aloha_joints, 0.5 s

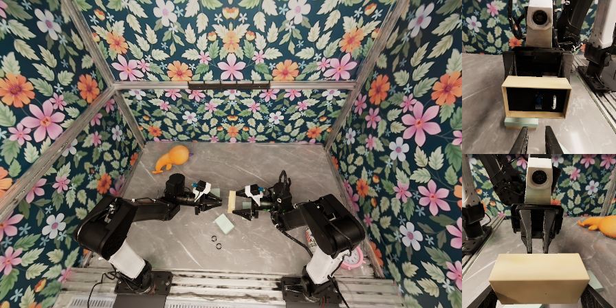R joints 22 101 29 65 -66 -5, 261 -33 155, 4 100 -5, 100 -4 -2, 76. L joints -21 95 34 39 69 17, 261 36 154, -3 -99 -14, -100 2 6, 18. Camera -103 -46 853, 67 5 -74, 4 -100 -3
[-0.373, 1.663, 0.595, 0.689, 1.211, 0.292, 0.19, 0.389, 1.757, 0.503, 1.140, -1.144, -0.081, 0.82]

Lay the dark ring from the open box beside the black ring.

[-0.423, 1.700, 0.605, 0.843, 1.177, 0.215, 0.17, 0.389, 1.757, 0.503, 1.140, -1.144, -0.081, 0.80]
